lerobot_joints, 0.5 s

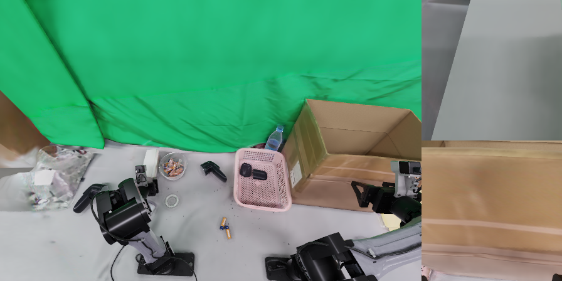R joints -74 67 79 -78 -54 -62, 195 -400 309, 85 1 -53, 1 -100 -1, 92. L joints 35 99 20 46 25 15, 325 379 20, 85 9 -51, 11 -99 1, 71. Camera -66 78 817, 63 1 -78, 4 -100 1
{"right_j1.pos": -73.8, "right_j2.pos": 67.3, "right_j3.pos": 79.2, "right_j4.pos": -78.2, "right_j5.pos": -53.8, "right_j6.pos": -61.6, "right_grip.pos": 100, "left_j1.pos": 35.2, "left_j2.pos": 98.6, "left_j3.pos": 19.6, "left_j4.pos": 45.7, "left_j5.pos": 25.1, "left_j6.pos": 14.6, "left_grip.pos": 77}

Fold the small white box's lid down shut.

{"right_j1.pos": -73.8, "right_j2.pos": 67.3, "right_j3.pos": 79.2, "right_j4.pos": -78.2, "right_j5.pos": -53.8, "right_j6.pos": -61.6, "right_grip.pos": 100, "left_j1.pos": 35.2, "left_j2.pos": 98.6, "left_j3.pos": 19.5, "left_j4.pos": 46.6, "left_j5.pos": 24.8, "left_j6.pos": 14.4, "left_grip.pos": 77}
